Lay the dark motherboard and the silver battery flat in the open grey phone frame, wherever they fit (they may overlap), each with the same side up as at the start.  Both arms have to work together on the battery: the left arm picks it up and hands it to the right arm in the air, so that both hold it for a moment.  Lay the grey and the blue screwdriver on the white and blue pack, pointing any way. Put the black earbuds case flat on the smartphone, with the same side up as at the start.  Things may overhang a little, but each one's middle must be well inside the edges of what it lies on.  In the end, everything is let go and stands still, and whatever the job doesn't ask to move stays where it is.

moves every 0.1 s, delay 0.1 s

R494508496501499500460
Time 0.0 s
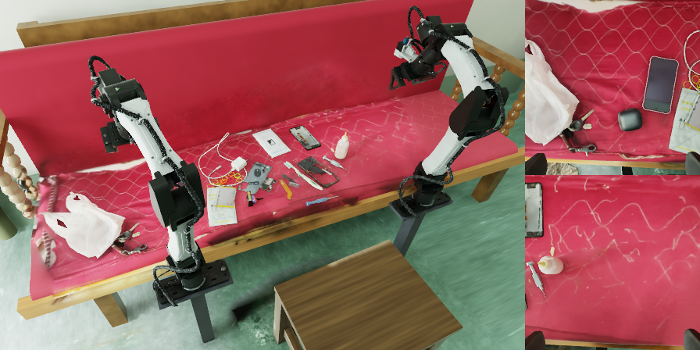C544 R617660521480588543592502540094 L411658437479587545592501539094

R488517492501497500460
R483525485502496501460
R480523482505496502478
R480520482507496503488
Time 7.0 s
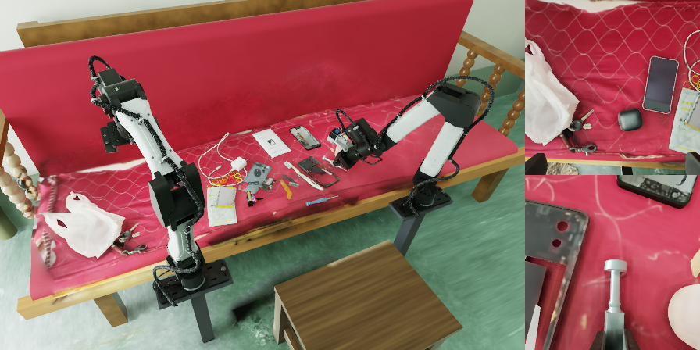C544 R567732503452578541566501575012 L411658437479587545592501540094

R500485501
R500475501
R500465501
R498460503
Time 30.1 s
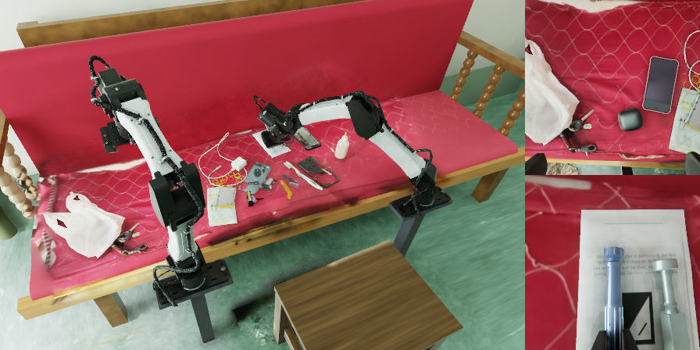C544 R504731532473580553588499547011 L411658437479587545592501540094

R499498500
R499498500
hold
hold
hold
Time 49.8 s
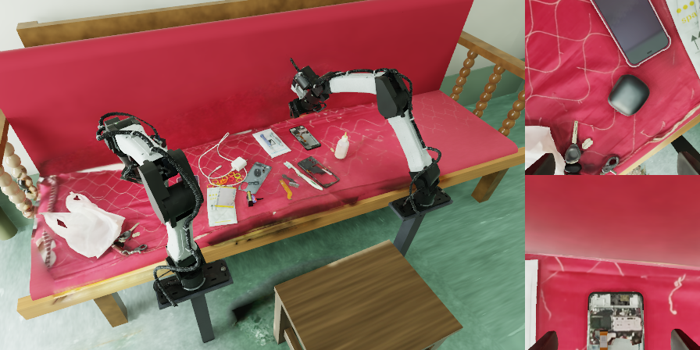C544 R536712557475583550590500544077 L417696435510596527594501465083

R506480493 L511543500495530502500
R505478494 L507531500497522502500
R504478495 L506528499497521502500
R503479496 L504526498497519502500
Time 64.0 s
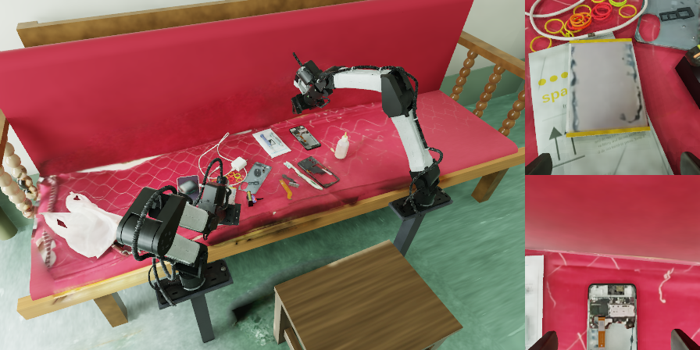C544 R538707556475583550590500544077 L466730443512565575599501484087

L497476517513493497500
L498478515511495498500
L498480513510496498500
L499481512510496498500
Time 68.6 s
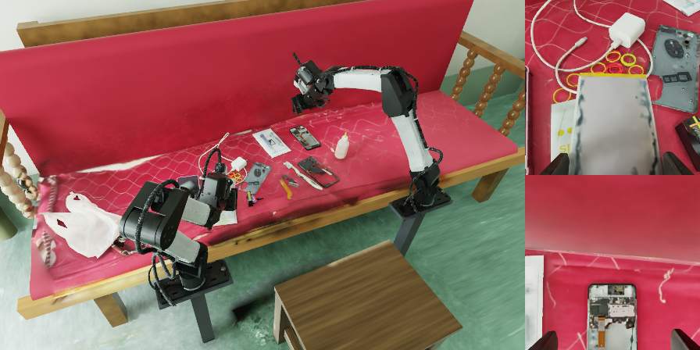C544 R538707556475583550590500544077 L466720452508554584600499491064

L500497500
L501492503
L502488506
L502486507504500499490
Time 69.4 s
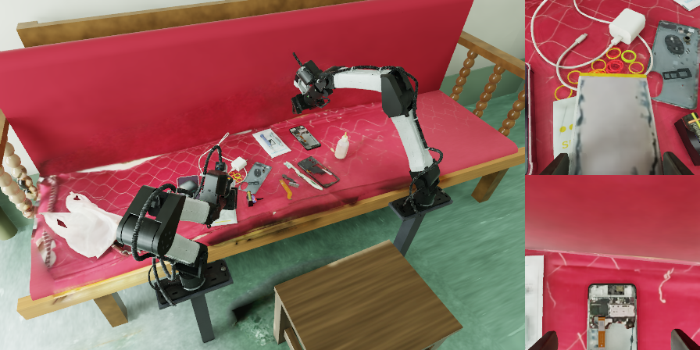C544 R538707556475583550590500544077 L466719452507556583600500491063

hold
hold
R501500494498503499515 L504490505500502500490
R503501487497506498515 L507482510500504500490
R506501481494511497508 L515477518500507500490
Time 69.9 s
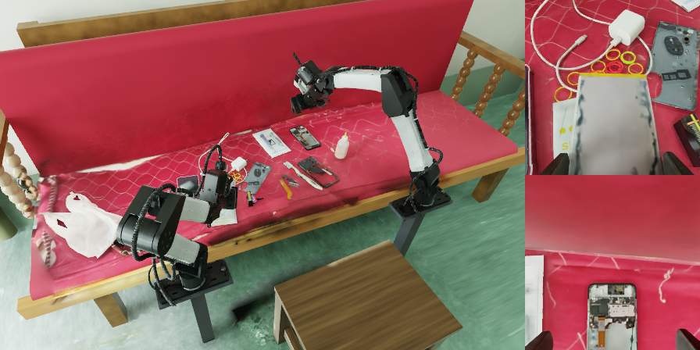C544 R538707555476583550590500543087 L466717453508556583600500490063

R507500476493514497500 L520480522499509500490
R507499473492516497500 L525490523497510501490
R509500473491517496500 L528499523495510502490
R512501474490518496500 L531503522496510502490
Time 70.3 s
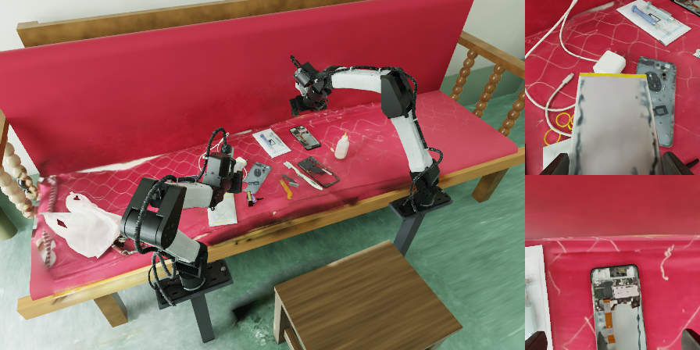C544 R539707550482586547594501533091 L472708462514553584599500484063

R513504474489519495500 L534502522497510501490
R515509473488519494500 L538502521498511501490
R515512471488519494500 L539500522498510500490
R516511470488518494500 L541500522499510500490
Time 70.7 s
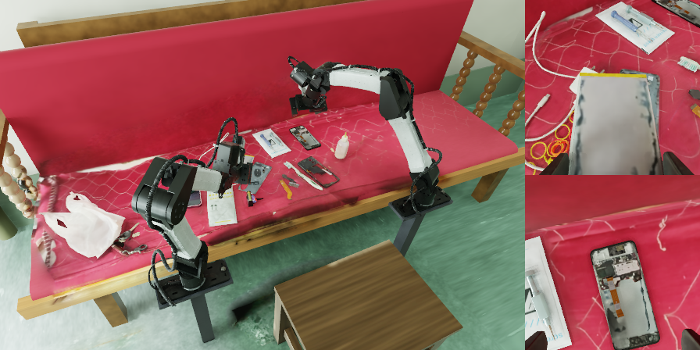C544 R539705544489590542598504518091 L481707470520555581597500475063

R516509471488518494500 L541501521499510500490
R515507472488518495500 L542504519498510501490
R515508471488518496500 L542506518498510501490
R515509469487518496500 L543507516498510501490
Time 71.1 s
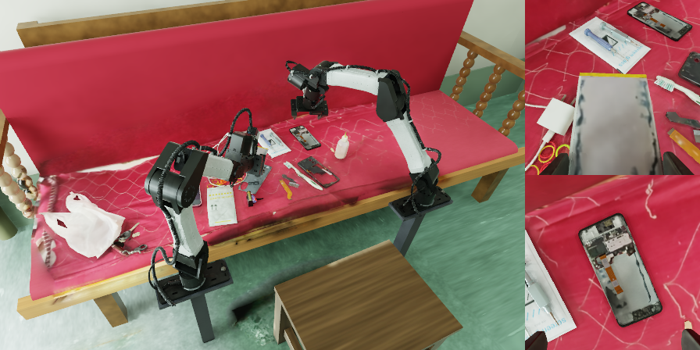C544 R541705538496593536600504502091 L492704479527554579594500467063

R514510467486518497500 L543510514497510501490
R512509467486518498500 L544512512497510501490
R512509466485518498500 L545514511497510501490
R512509466485517498500 L545515509497510502490
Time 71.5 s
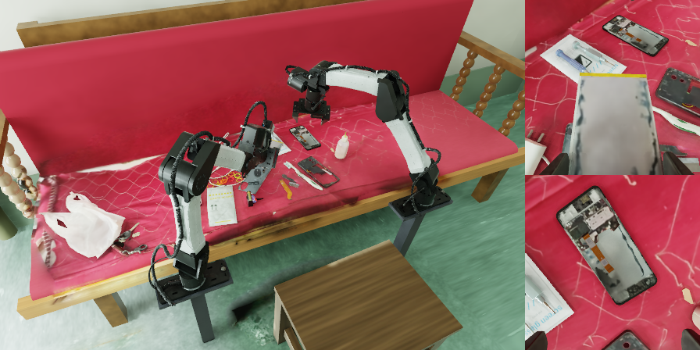C544 R544707532501596528599504485091 L505703486534553577591500459063

R512508466485517499500 L545517508496510502490
R512508465486517499500 L545518506496511502490
R513508464486517499500 L546519505496511502490
R514508462485517499500 L544522502496511502490
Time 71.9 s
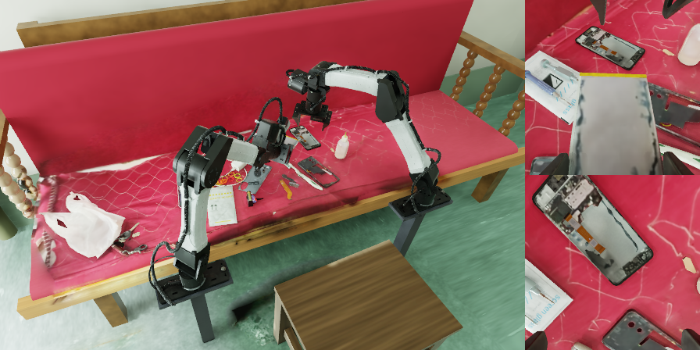C544 R545709527501598518595505469091 L518703491541553574588500452063

R514503461486517501500 L542524500496511502490
R513497462487518502500 L535528497496510502490
R511493463488518503500 L529530495496510502490
R506491466489518505500 L520526494496508502490
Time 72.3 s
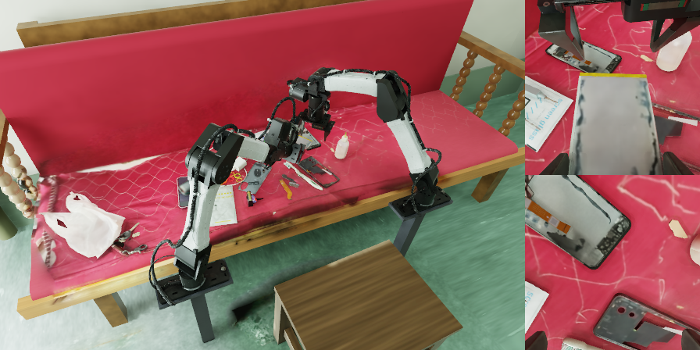C544 R547714519503600507589500454091 L529706493547553570583500444063

R504492467490517506500 L514520494497506502490
R498495468492514505500 L511514495498504501490
R494495470494510504500 L510512495498503501490
R492494473495507503500 L509513495498503501490
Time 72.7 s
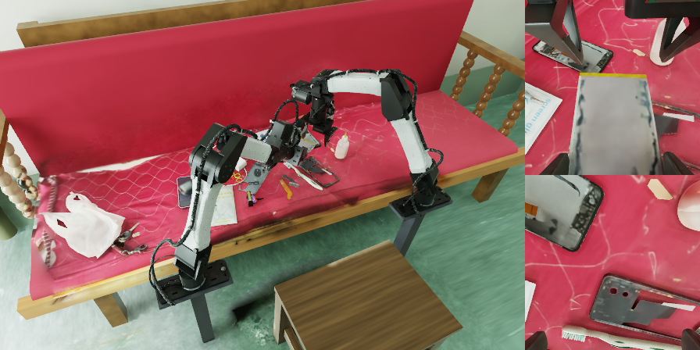C544 R547714513499600499581500442091 L531708493549555568581500441063

R495494475496505502500 L509514494498503501490
R499494479496504501500 L508513495498503501490
R501494480496503500500 L505509496
R501494481497502500500 L502503499
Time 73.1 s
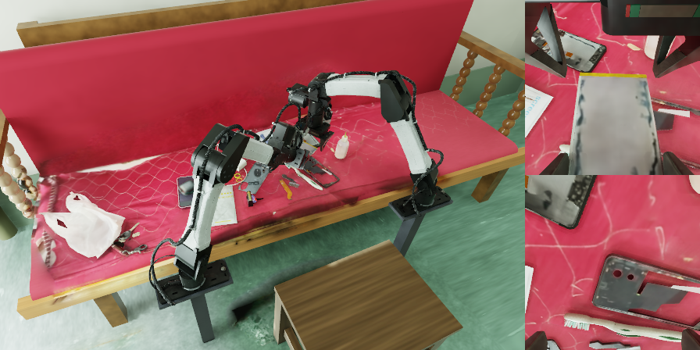C544 R544715509497600498579501439091 L533711492550556566580500439063

R501494481497501500500
R501495481497501499500
R503495483497501499500
R505495485497502499500
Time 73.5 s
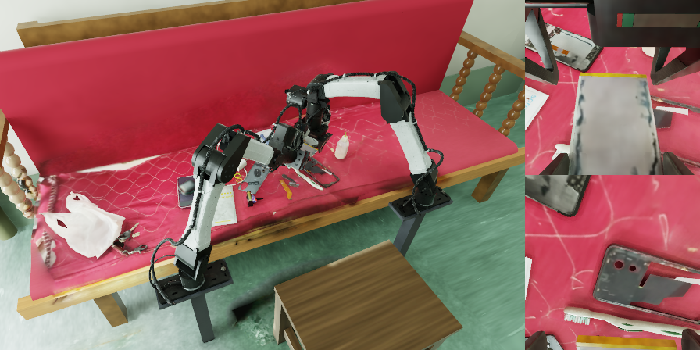C544 R542715506496600499579502439091 L533712491550557565579500439063

R506494487497502499500
R507495488496501499500
R508494488496501499500
R508494488496501499500
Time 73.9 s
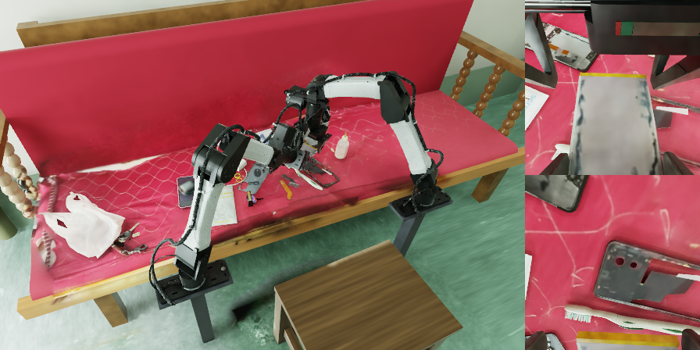C544 R541716506496600499579502438091 L533712491550557565579500439063

R508494489497501499500
R506493491
R505495494
R504498496
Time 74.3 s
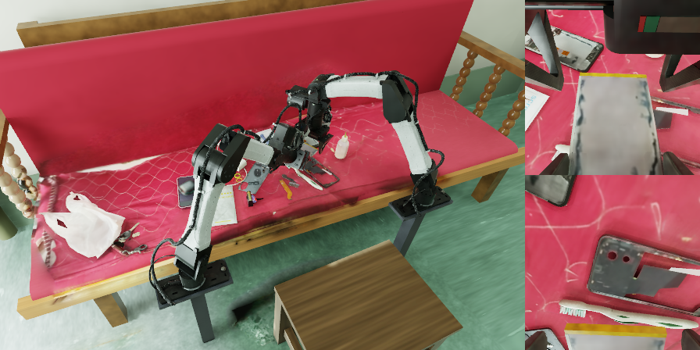C544 R542714504495600497578502438091 L533712491550557565579500439063

R504501498
R503502499
R502502500
hold
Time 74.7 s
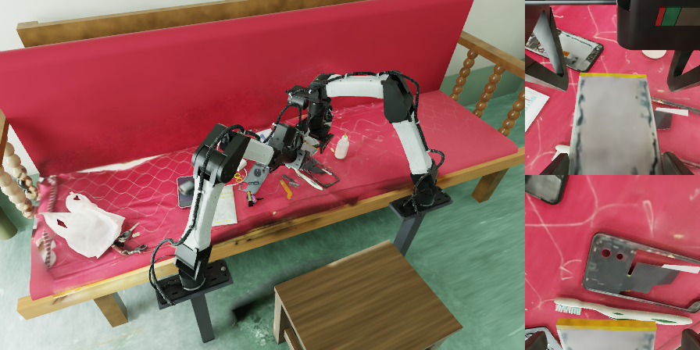C544 R543714503496600496578500438091 L533712491550556565579500439063

hold
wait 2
R498503501500500499487
R496505502500500499487
R495505502500500500492
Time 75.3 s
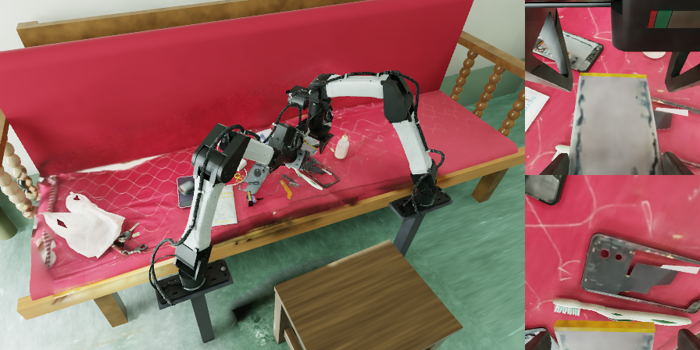C544 R543714503497600496578500438082 L533712491550556565579500439063

R494505502
R494505502
R494505502
R494505502
R495505502500500500460
R495505502500500500460
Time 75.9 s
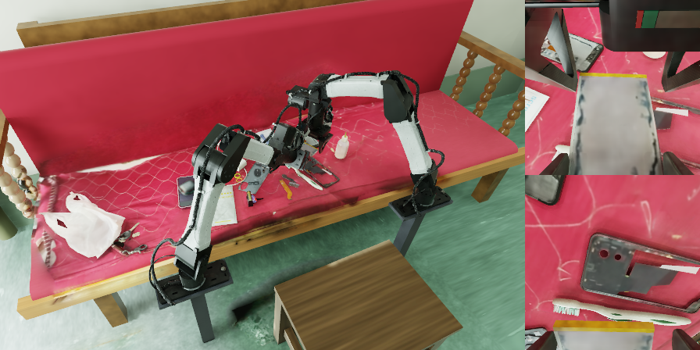C544 R543714503497600496578500438070 L534712491551556565579500438063

R496505501500500499460 L498501501
R496505501500500500460
R497505501500500500460
R498504500
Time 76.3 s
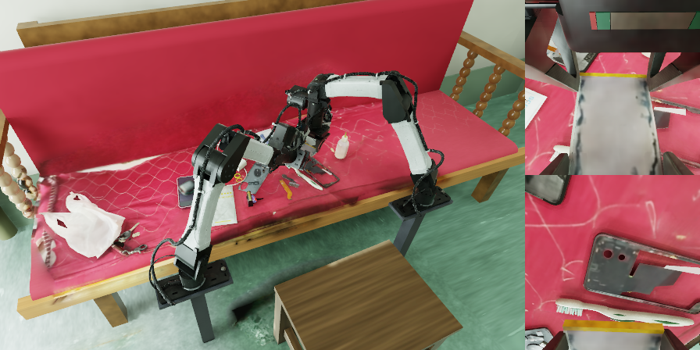C544 R542714503497600496578500438062 L533712491551557565579499438063

R498504500
R498503500
R498503500
R499502501
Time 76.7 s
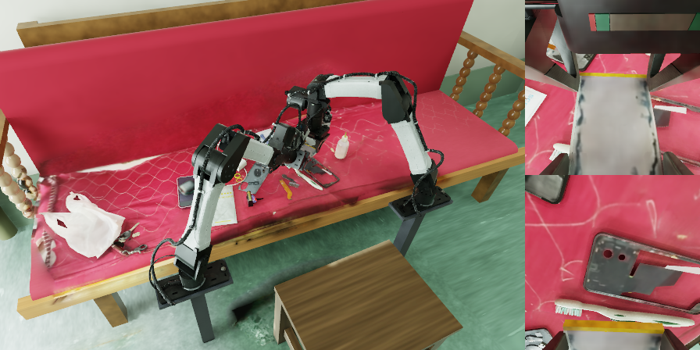C544 R542715503497600496578500438062 L533712491551557564579499438063

L500498501
L500497501
L501498501
L500498501
L501498501
L501498501
L501497501
L501498501
L501498501
L501498501
L501498500
L501498500
L501498501
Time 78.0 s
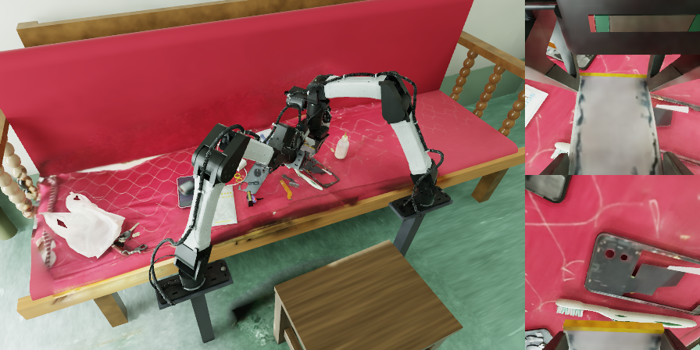C544 R542715503497600496579500438062 L533713491550557565579500439063

L501498500
L501498500
L501498500
L501498500
L501498500
L501498500
L501498500
L501498500501500499522
L501498500501500499522
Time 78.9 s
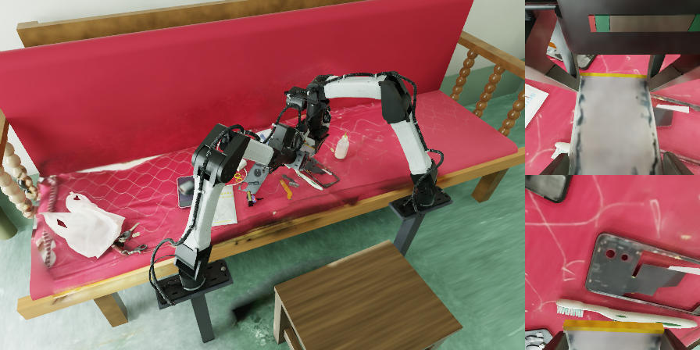C544 R542715503497600496579500438062 L533713491550557565579500439064

L501498500500500499519
R501497500 L497509495495500503500
R501494500500496500490 L494514493493500504500
R501494499500496500490 L494514493493500504500
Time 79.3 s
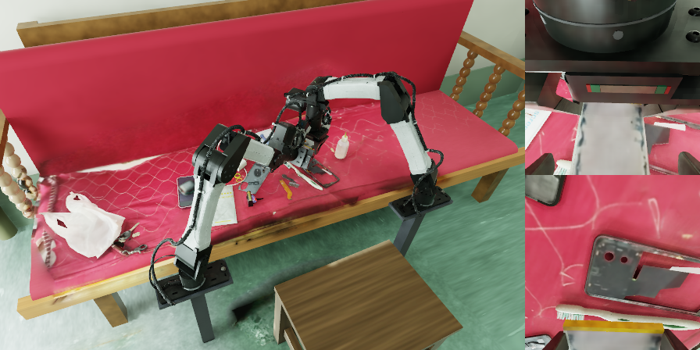C544 R542716503497600496576500435062 L535708493553550569579501439084

R501494500500496500490 L494514494493500504500
R501494500500497500490 L495513494494500504500
R507493508 L490505488495500503500
R513492516 L486497482497500502500
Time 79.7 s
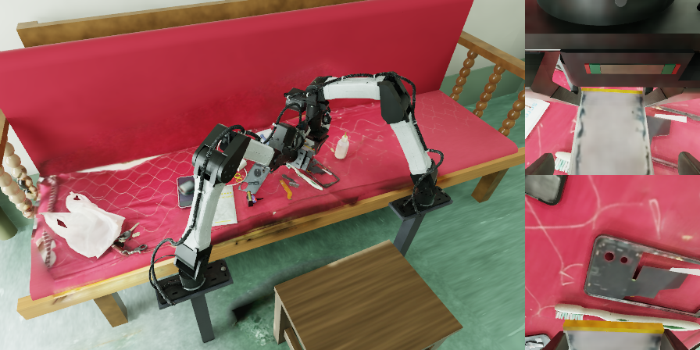C544 R542716503497600496578499437062 L534711492551554567579500439084

R518491523502491499490 L479489474
R522491529503484499490 L475483468
R521491530504478499490 L473479468500499499500
R519492531505475498490 L473480468499498500500
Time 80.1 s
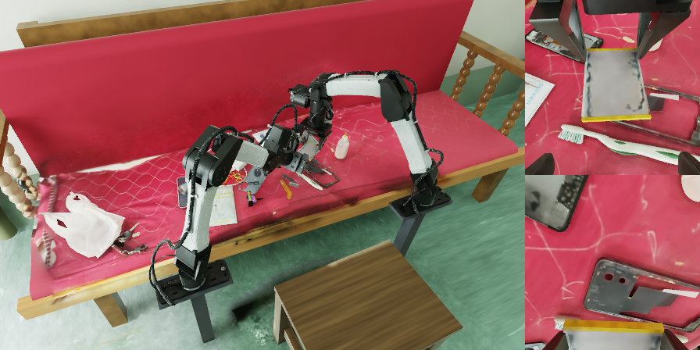C544 R547716510498600495583499444062 L528708484551556566579500439084

R516493533506473498490 L472483469498496501500
R513495535507472498490 L471485469496493502500
R510502535507472497490 L468488470494489503500
R508506535506472496490 L466490470493486504500
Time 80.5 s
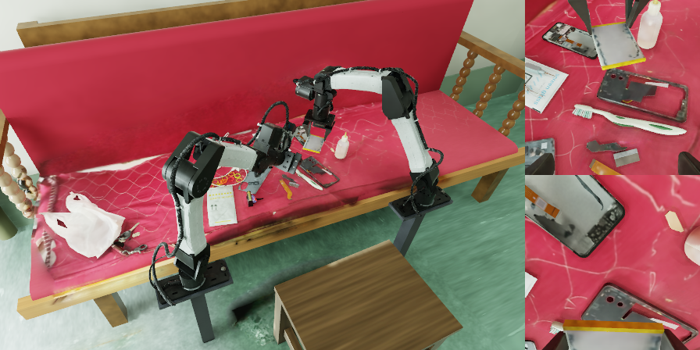C544 R550714519497600499594502465062 L521699475549555568581501441084

R504508536506472496490 L464495468491483505500
R501508536507472496490 L462499468489480506500
R498509536507472497490 L459503468488477506500
R496510535507472497490 L456505468487476506500
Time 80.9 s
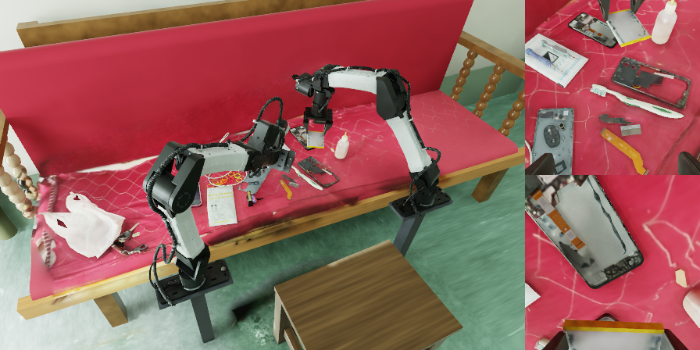C544 R550716529498600503600502491062 L512692467538559571588500453084

R492511535507473498490 L454505467487474505500
R490513535507473498490 L453504468487473505500
R488515533507473498490 L454502468488473505500
R486517531507473499490 L454499469488473504500
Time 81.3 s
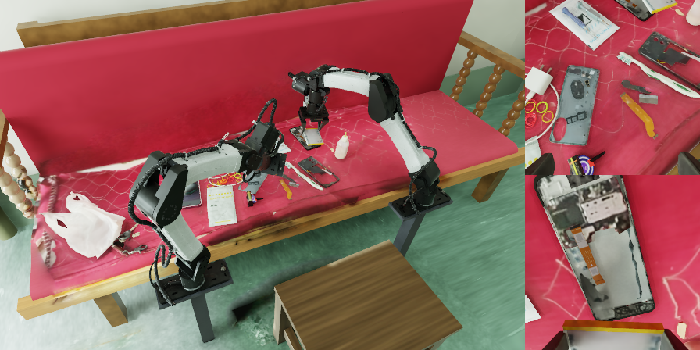C544 R546720538496600507598503518062 L501692457520569570596499473084

R491523523506478498490 L456495470490473503500
R495525517506483499490 L459494472491475502500
R497522514505488500490 L466496477493479502500
R497515513505493500490 L470498480493482502500
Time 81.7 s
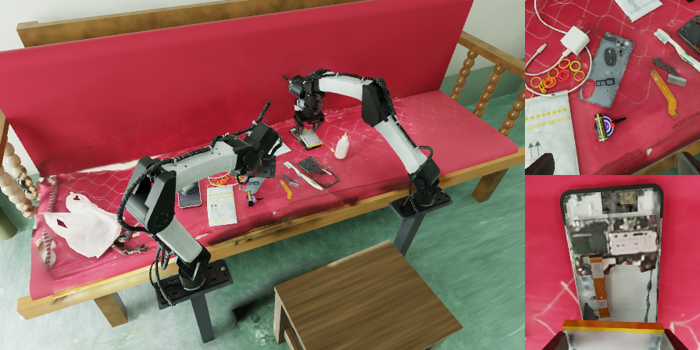C544 R543727542496600508592501538062 L491690449504576565600499496084

R497507514506496501490 L474498483495484502500
R498506512505499501490 L477496484496486502500
R499506511504500501490 L480495487497488502500
R500506510504501500490 L484495490498491502500
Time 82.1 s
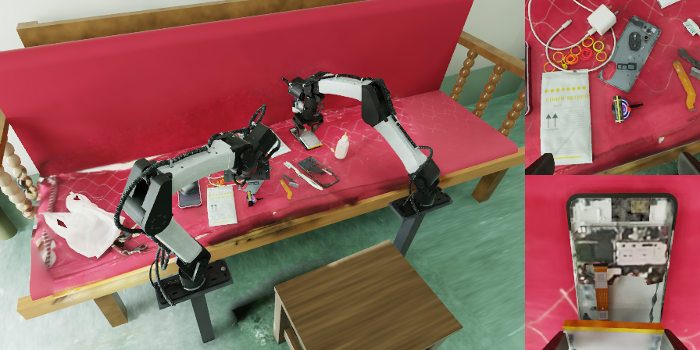C544 R542728543495599509590501543062 L485691445495580560600499509084

R501506509503501500490 L486495492499492502500
R501505508 L486495492499493502500
R501504505 L486494492499493502500
R501504503 L486494492499493501500
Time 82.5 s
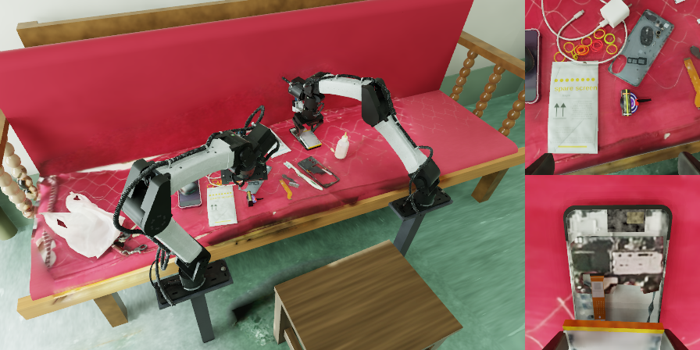C544 R542729545494599511590500543062 L483691443492581558599500515084

R500503501 L486494492499493501500
L488495494500494502500
L490495496500495502500
L491496498500496502500
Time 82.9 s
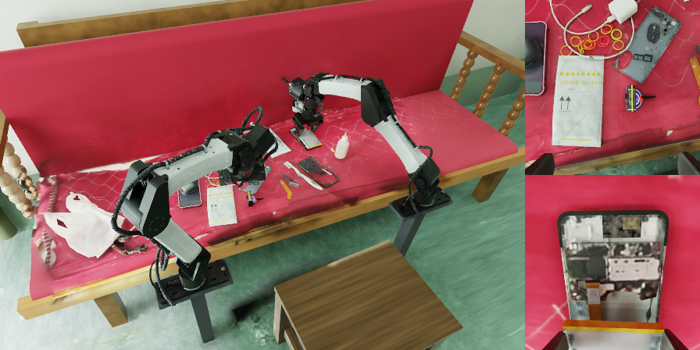C544 R542730545495599512591500542062 L481690441490582556598499518084

L492495498501497502500
L492496499501497503500
L492496499501497503500
L493496499501498502500
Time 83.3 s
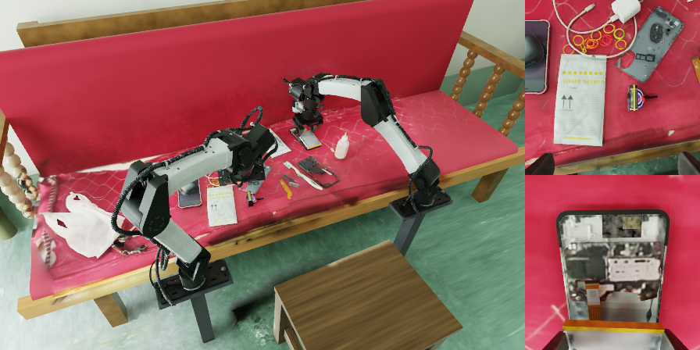C544 R543730545495599512591500542062 L480690441489582556598500520084

L495497499
L497498499
hold
hold
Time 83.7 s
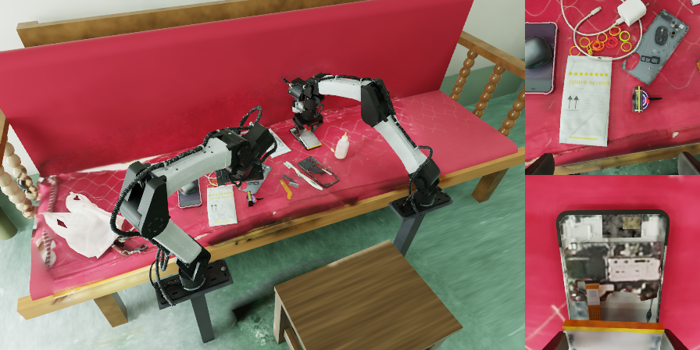C544 R543730545495599512591500542062 L479689440487582556598501521084

hold
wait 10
R499502500498500499490
R500505500495500498490
R501506498495500497490
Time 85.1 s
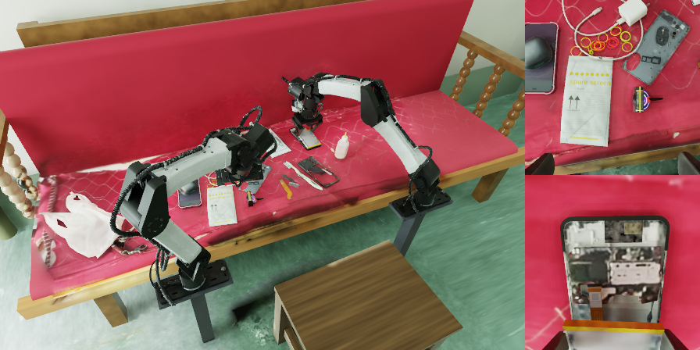C544 R541729547494599513591500542062 L479689440487581556598501521084

R507507492494500496490
R510506489494500496516
R508503491495500497516
R507503492495500498515
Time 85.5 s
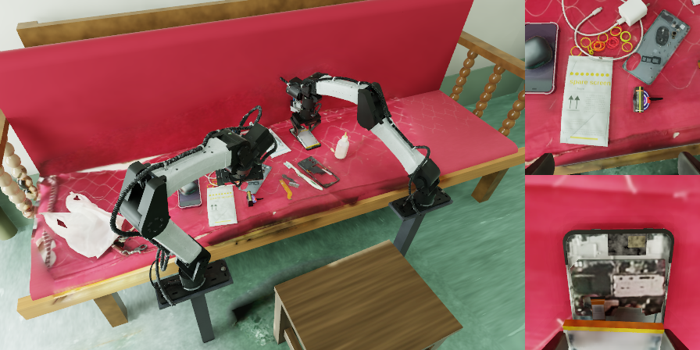C544 R541730548495599512591500542069 L479689440487581556598501521084

R506503492496500498500
R505503494496500498500
R503502495
R502497497501499501500
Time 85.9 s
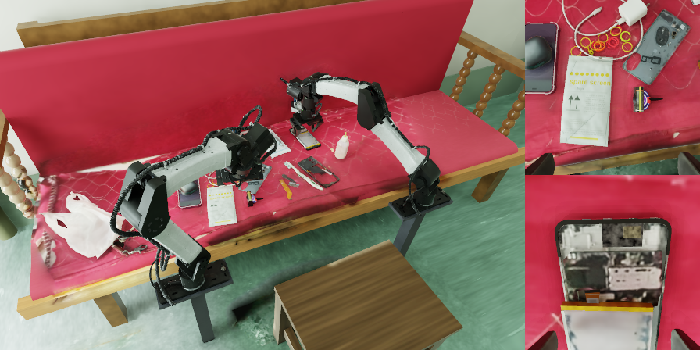C544 R542731546497599510591499542077 L479689440487581556598501521084

R500493499504499503500
R499486500508499504500
R493468506513500508500
R492455506517500510500
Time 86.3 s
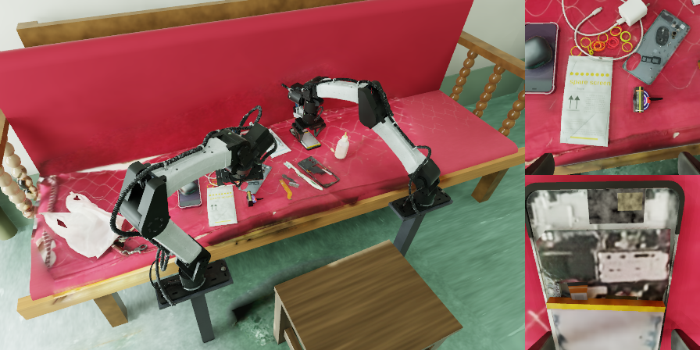C544 R545734543499600506591498542077 L479689440487581556598501521084

R493444508520500511500
R494436506522500512500
R494433503523500512500
R496439500521500511500
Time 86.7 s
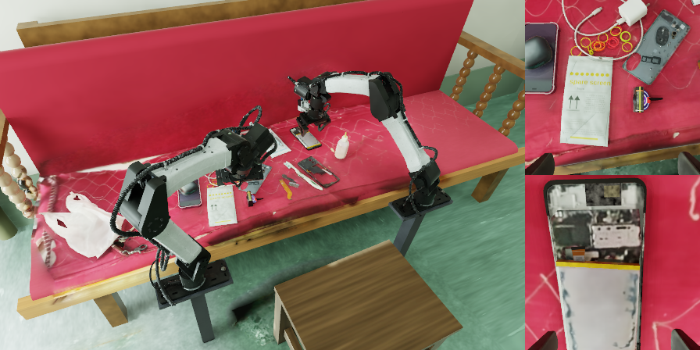C544 R548724542494599516591499542077 L479689440487581556598501521084

R498444498519500509500
R496459502515501507500
R494471505512501506500
R493480506510501505500
